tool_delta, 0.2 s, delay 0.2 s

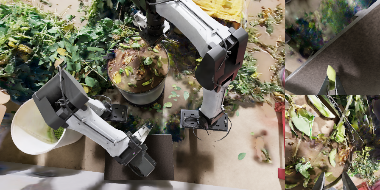R 19 560 345, 1 100 0, 72 0 69, 29. L -74 730 -54, -1 100 0, 76 1 -65, 11. Camera 927, -5 97 23, 100 6 0

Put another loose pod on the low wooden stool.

R503499504500500500499 L501499500500500500498
